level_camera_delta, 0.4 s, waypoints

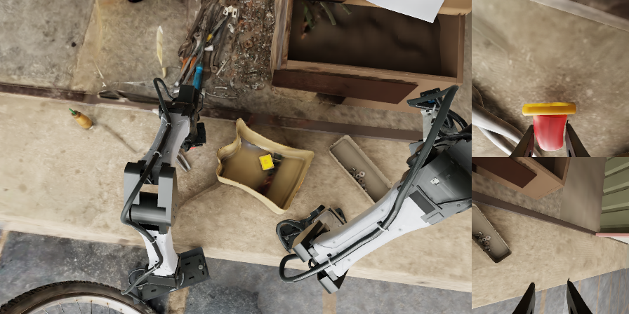R 406 575 190, 56 70 43, 77 -63 2, 30. L -142 946 323, -2 100 4, 99 2 14, 29. Camera 972, 0 96 28, 100 0 0

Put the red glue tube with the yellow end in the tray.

R500500500499499501501 L602389485523526502490
